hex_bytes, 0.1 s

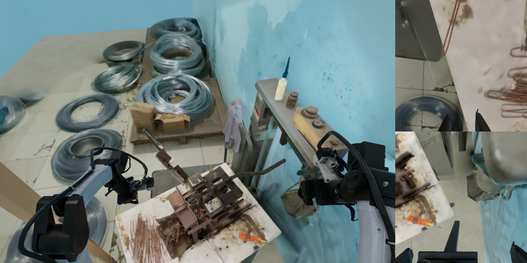R 330 566 303, -3 89 46, 100 1 5, 92. L -284 803 412, 23 97 2, 25 -4 -97, 22. Camera 865, -2 71 71, 100 3 0

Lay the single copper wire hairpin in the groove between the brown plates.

80080080080080080000083B7E58427DD7F185AC6E
